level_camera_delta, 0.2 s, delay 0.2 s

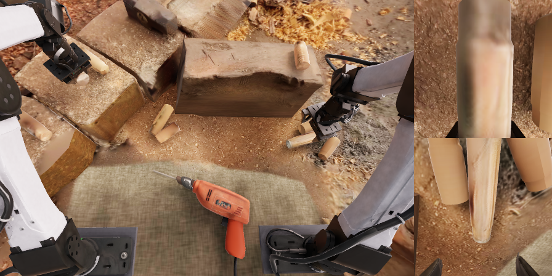R 357 671 288, -2 100 -4, 33 -3 -94, 68. L -389 568 421, -19 97 17, 64 -1 76, 42. Camera 768, 1 93 36, 100 -2 0

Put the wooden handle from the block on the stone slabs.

R503503496499502499500 L492499500500497502482
